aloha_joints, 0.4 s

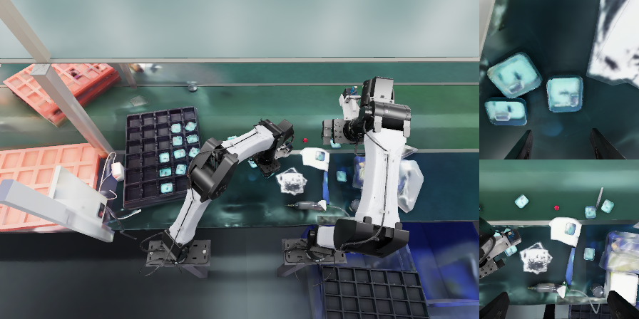R joints -12 78 96 -84 -6 -11, 277 -273 305, 44 1 -90, 0 -100 -1, 95. L joints -46 126 101 -65 0 15, 295 -71 49, 0 0 -100, -87 -50 0, 56. Camera -150 35 929, 49 -2 -87, -1 -100 1
[-0.796, 2.197, 1.755, -1.134, 0.002, 0.253, 0.59, -0.218, 1.354, 1.683, -1.458, -0.096, -0.193, 1.00]

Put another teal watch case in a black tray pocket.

[-0.820, 2.275, 1.814, -1.093, 0.000, 0.161, 0.60, -0.218, 1.354, 1.683, -1.458, -0.096, -0.193, 1.00]
